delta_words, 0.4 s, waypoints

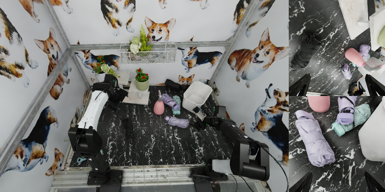R 343 801 457, -43 71 55, 68 -14 72, 91. L -151 663 507, 30 89 33, 52 -45 72, 91. Camera 901, -1 76 65, 100 2 0

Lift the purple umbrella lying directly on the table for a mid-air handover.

R left 15 near 9 tipnear 5 ccw 14 tipright 2 L right 19 up 11 near 15 tipnear 8 ccw 2 tipright 7
